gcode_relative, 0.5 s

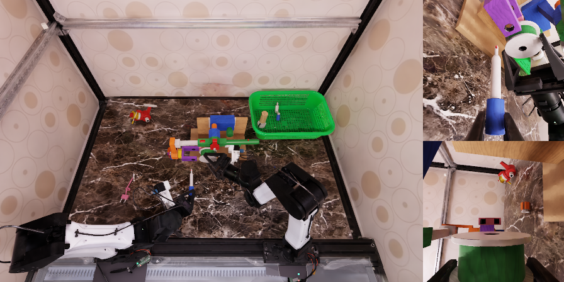R 318 -2 123, 54 84 -5, 4 -9 -100, 70. L 185 64 105, 82 -45 -34, 2 -58 82, 17. Camera -89 -15 912, 53 0 -85, 0 -100 0

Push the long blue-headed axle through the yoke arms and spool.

T1 G91 G1 X0.0 Y0.0 Z0.0 A0.0 B0.0 C0.0 S28.8
T2 G91 G1 X2.6 Y2.4 Z-2.3 A-0.6 B-0.5 C0.4 S0.0
